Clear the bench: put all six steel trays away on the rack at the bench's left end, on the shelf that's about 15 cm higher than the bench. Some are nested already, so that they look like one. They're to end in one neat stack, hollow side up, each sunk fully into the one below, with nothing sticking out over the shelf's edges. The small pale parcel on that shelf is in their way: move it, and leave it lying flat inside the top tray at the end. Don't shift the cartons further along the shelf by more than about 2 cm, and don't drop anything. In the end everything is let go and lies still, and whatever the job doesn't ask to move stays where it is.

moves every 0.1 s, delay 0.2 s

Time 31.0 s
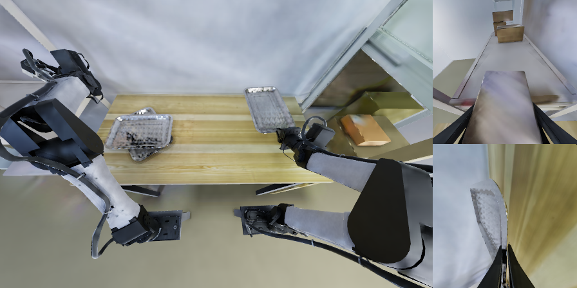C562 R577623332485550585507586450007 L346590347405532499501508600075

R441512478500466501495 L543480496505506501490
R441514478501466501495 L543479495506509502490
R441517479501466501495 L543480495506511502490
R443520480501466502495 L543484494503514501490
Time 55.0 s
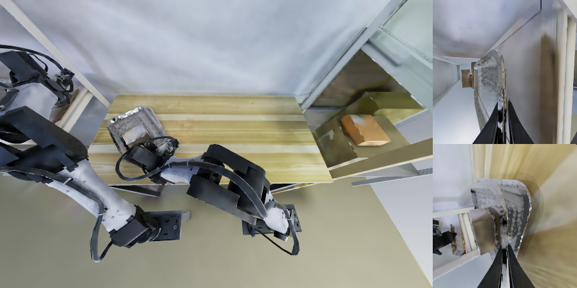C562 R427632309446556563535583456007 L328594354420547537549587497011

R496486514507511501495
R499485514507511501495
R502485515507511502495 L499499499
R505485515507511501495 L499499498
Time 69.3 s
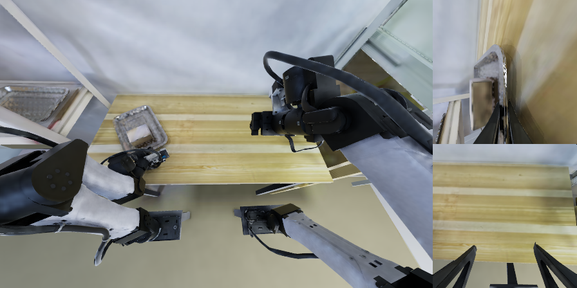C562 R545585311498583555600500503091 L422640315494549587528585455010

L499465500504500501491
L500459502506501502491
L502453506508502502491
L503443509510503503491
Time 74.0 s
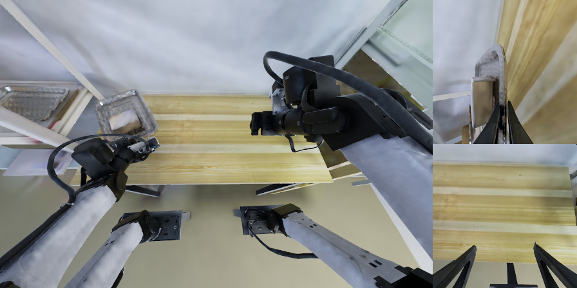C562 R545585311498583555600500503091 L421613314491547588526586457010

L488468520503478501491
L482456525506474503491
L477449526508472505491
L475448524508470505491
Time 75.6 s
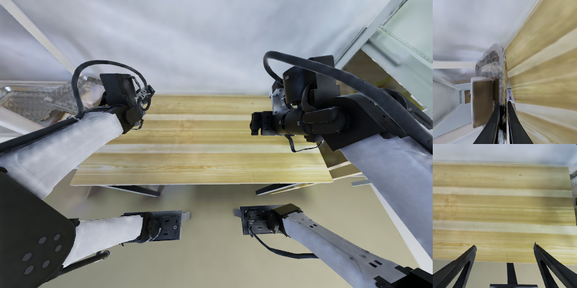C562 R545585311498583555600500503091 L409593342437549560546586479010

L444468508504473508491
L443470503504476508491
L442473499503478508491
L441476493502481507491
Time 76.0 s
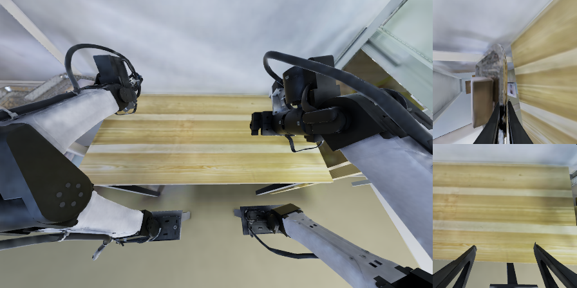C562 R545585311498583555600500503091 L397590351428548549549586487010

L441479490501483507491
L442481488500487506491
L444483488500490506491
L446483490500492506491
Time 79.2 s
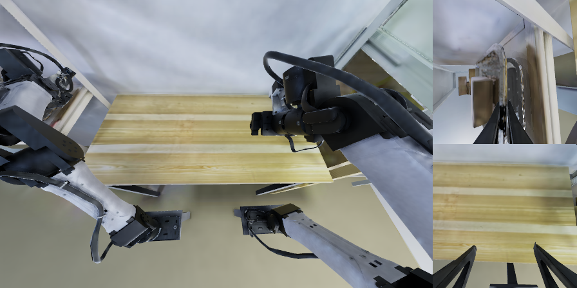C562 R545585311498583555600500503091 L332592354426550544553585493010

L498491497
L502493500
L503494503
L504495503
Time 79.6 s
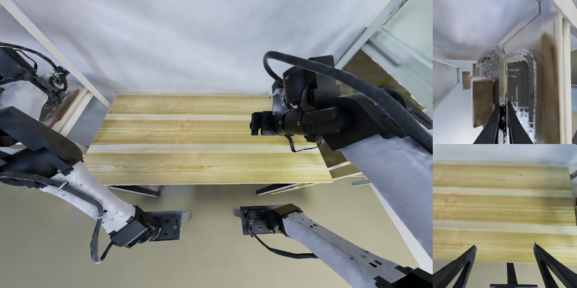C562 R545585311498583555600500503091 L329590351422548540550586495010

L504495502
L503495502
L503495502
L503495502
L503496501
L502496501
L501496500
L501496499
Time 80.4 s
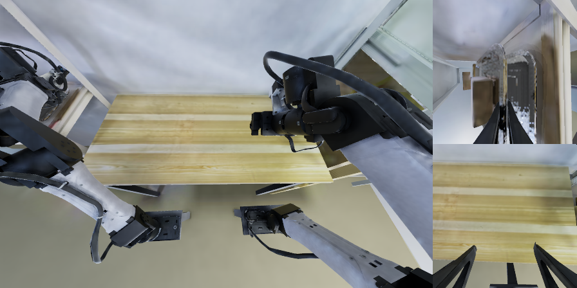C562 R545585311498583555600500503091 L329590351422548541550586496010

L501496499
L501496499
L501496499
L501496499
L500497499
L500497499
L501497499
L501497499
L501497499
L500498499
hold
L500502500
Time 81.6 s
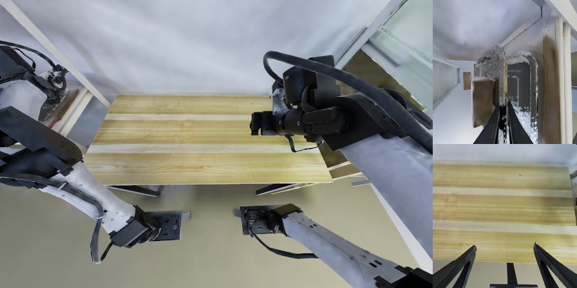C562 R545585311498583555600500503091 L329588351422547542550586496010

L500503500
L500503500
L501508499499500499491
L502513498499500497491
L503517497499500496491
L503521497499500495491
L503523498499500495491
L503522499500500495491
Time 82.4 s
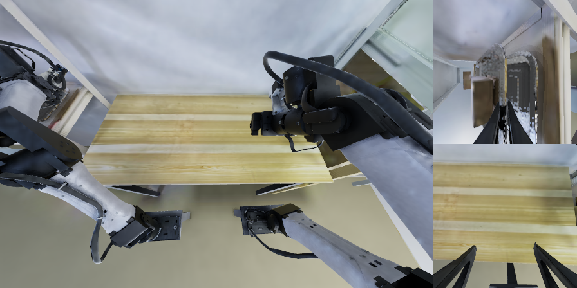C562 R545585311498583555600500503091 L329589351422548542551586497010

L503522499499500495491
L502522499499500495491
L501519499499500496491
L501519499498500497491
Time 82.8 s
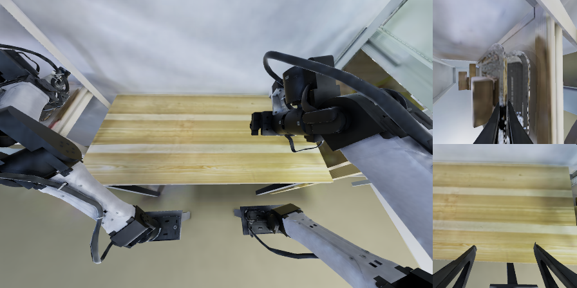C562 R545585311498583555600500503091 L330592351424549542554584498010

L501519498497500497491
L501519498497500497491
L500518498497500497515
L501518498497500497515
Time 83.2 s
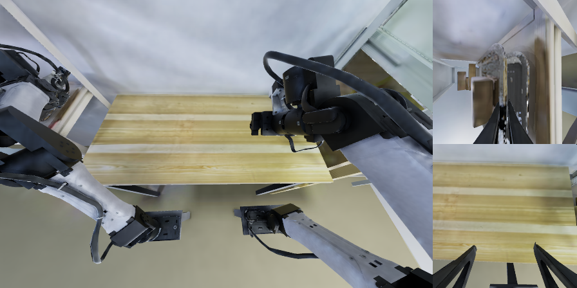C562 R545585311498583555600500503091 L330592351424550543554584499010

L501519498497500497511
L502525499497500495500
L502527499497500494500
L502524500498501495500
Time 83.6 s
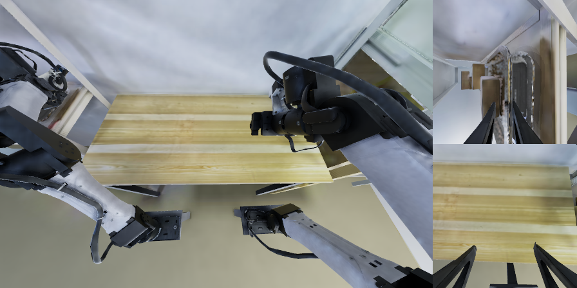C562 R545585311498583555600500503091 L330590351423548542552585499023

L501521501498500496500
L501518501499501496500
L505512502500501497500
L510512502
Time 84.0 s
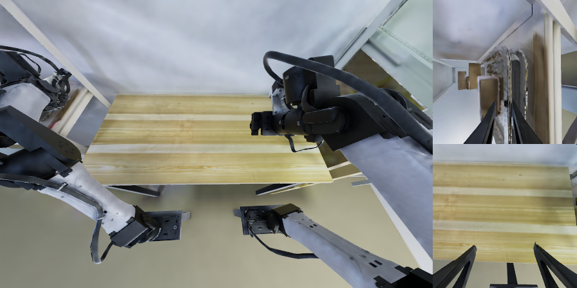C562 R545585311498583555600500503091 L330593350424550541554584497023

L514510502
L517500503
L519497502
L522497503
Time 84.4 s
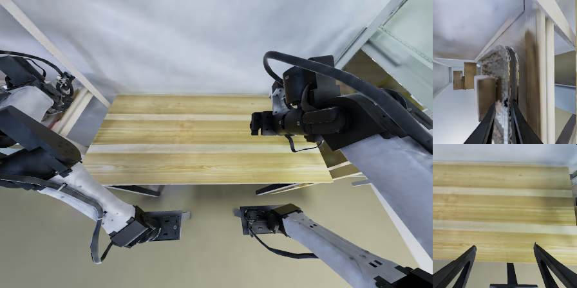C562 R545585311498583555600500503091 L331596350425552541556583497023

L523491504
L524486503
L524484502499500501500
L526487501497500500500
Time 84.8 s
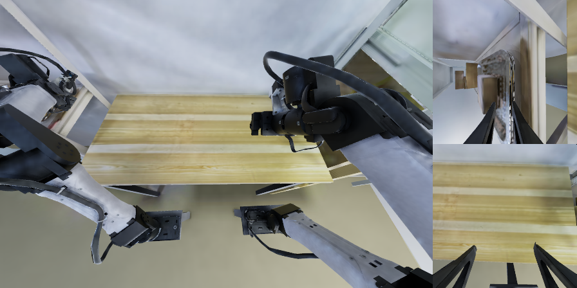C562 R545585311498583555600500503091 L336593350425550542555584499024

L526489501496500499540
L526488501496500499540
L523484502497500500519
L521479503
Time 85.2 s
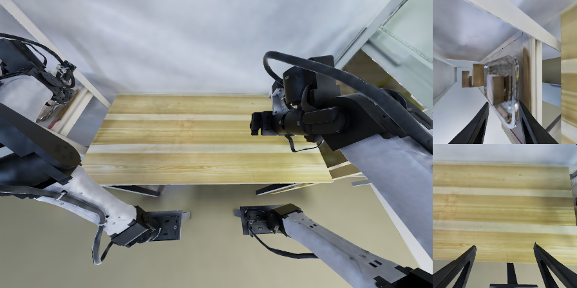C562 R545585311498583555600500503091 L343585350424550542554584499053

L514481504
L508486504
L504493503
L504499503
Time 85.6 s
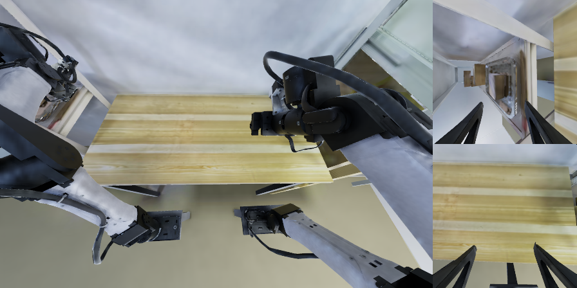C562 R545585311498583555600500503091 L348580350424550541554584497063

L504500503
L504500504
L503501504
L501502502
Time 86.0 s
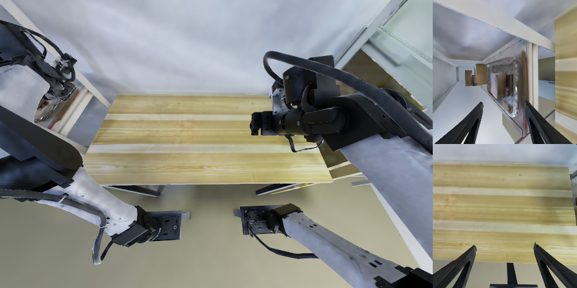C562 R545585311498583555600500503091 L349579350424550541554584498063

L500503501
L500504500
L499504500
L499503501
L499503501
L500503501
L499504500
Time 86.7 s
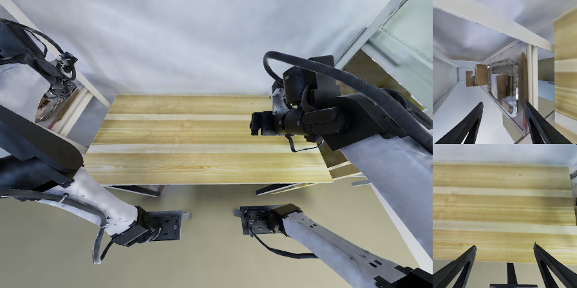C562 R545585311498583555600500503091 L350578350424550541553584497063

L500505500
L500504500
L500505500
L500504500
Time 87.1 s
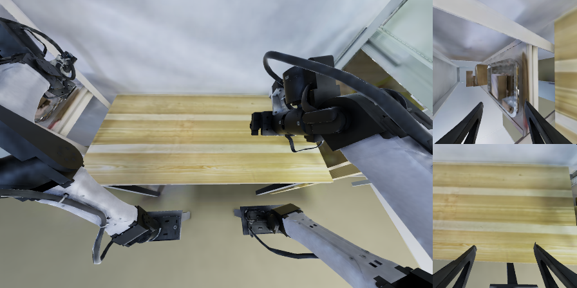C562 R545585311498583555600500503091 L350578350424549541553584498063

L500504500
L500504500
L500504500
L500504500
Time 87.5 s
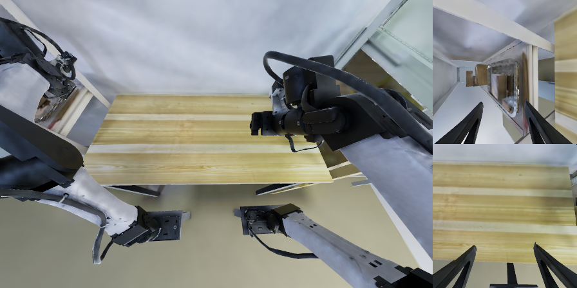C562 R545585311498583555600500503091 L350578350424549541553584498063

L500504500
L500504500
L500504500
L500504500
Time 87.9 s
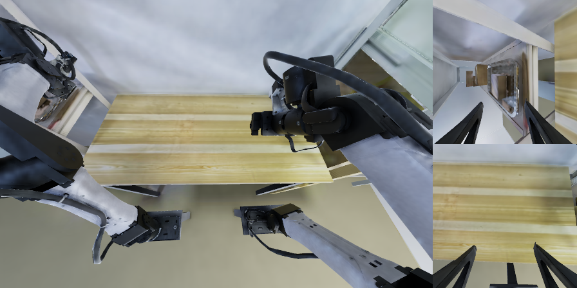C562 R545585311498583555600500503091 L350578350424549541553584498063

done
